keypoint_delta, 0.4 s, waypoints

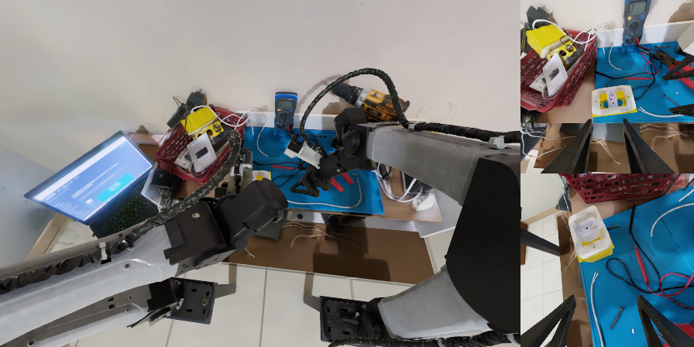R 84 490 259, -65 75 9, 35 20 92, 82. L -58 427 207, 2 63 77, 99 9 -10, 41. Camera 561, -4 87 49, 100 5 0

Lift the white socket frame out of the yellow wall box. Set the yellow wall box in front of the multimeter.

R488567517469428459398392498 L509546519491472523499482512
